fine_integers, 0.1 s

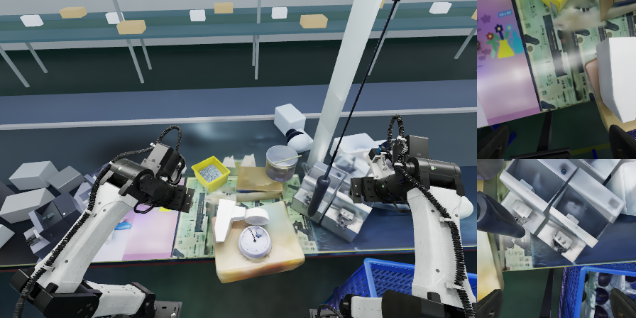R 273 -353 305, 46 0 -89, 1 -100 1, 94. L 248 214 277, 38 -7 -92, -17 -99 0, 89. Camera -129 -4 849, 70 5 -71, 5 -100 -2
27338,-35327,30541,30450,171,7407,9400,24847,21420,27653,30337,-2565,6167,8891

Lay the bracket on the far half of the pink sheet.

27337,-35327,30541,30450,171,7408,9400,23534,15082,24907,30931,-1298,5026,8810
